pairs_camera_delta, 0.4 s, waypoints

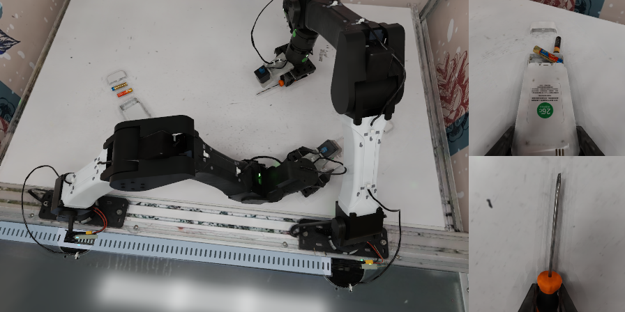R 147 -213 849, -10 41 91, -50 -81 31, 19. L 220 18 756, 76 -28 59, 53 79 -31, 55. Camera 719, 0 -38 -93

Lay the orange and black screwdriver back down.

R: rotation rx=+0.1 ry=+0.2 rz=+0.1 grip=-1 | L: position x=+0 y=+0 z=+0 rotation rx=+0.0 ry=+0.1 rz=+0.1 grip=-10
